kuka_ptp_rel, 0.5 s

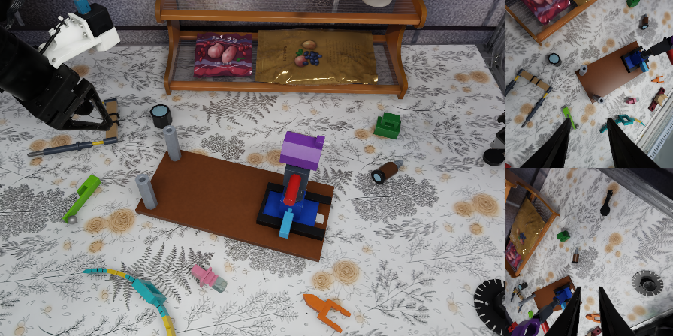R joints -4 68 67 -61 0 45, 279 -324 204, 46 -4 -88, -68 -65 -33, 25. L joints -5 96 90 -69 25 35, 351 208 194, 20 -43 -88, -70 -69 18, 53. Camera -30 4 590, 59 -2 -81, -2 -100 1

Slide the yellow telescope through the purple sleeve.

R: GRIP(25.0)
L: PTP_REL {A1 7.98, A2 -6.11, A3 -8.51, A4 2.70, A5 -5.85, A6 -10.92}
L: GRIP(52.7)
